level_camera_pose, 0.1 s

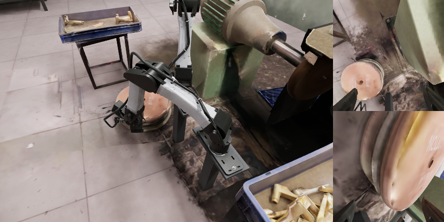R -147 805 693, 7 76 65, -3 -65 76, 92. L 85 384 1080, 1 94 34, 100 0 -5, 92. Camera 952, 0 73 69, 100 0 0
R463701423507576565497435576092 L521596520501594534600500495092

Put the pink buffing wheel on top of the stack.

R459683420504582557503443582092
